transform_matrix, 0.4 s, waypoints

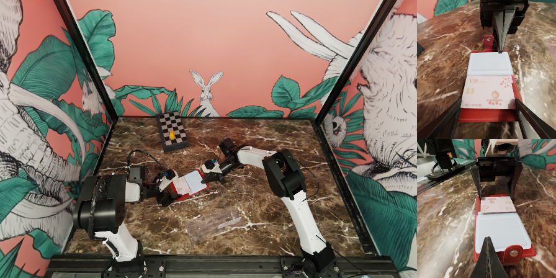R 333 73 25, -39 82 -42, 91 42 -2, 0. L 303 199 21, 38 -74 -55, -89 -46 1, 84. Camera -124 67 878, 64 -1 -77, 0 -100 2
right matrix: -0.163 0.906 -0.391 0.333 0.390 0.423 0.818 0.073 0.906 -0.020 -0.422 0.025; gripper: 0.000
left matrix: 0.259 -0.887 0.382 0.303 -0.486 -0.462 -0.742 0.199 0.835 0.007 -0.550 0.021; gripper: 0.084

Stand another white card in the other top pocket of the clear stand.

right matrix: -0.158 0.910 -0.384 0.331 0.437 0.413 0.799 0.069 0.885 -0.042 -0.463 0.011
left matrix: 0.259 -0.882 0.395 0.299 -0.487 -0.472 -0.735 0.201 0.834 -0.002 -0.552 0.023; gripper: 0.081
